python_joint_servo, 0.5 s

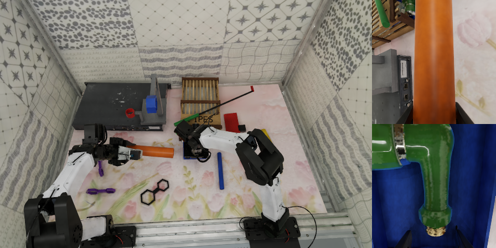R joints 43 116 79 -42 11 45, 321 -44 18, 25 -1 -97, -5 -100 0, 49. L joints 2 73 46 -32 35 101, 301 218 121, 41 -56 -72, -81 13 -57, 42. Camera -138 5 928, 57 -1 -82, -5 -100 -2
right.servo_j([0.753, 2.018, 1.384, -0.740, 0.196, 0.788])
right.gripper.move(0.049)
left.servo_j([0.032, 1.281, 0.803, -0.565, 0.611, 1.762])
left.gripper.move(0.042)

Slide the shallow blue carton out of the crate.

right.servo_j([0.915, 1.858, 1.179, -0.726, 0.229, 0.954])
right.gripper.move(0.050)
left.gripper.move(0.000)
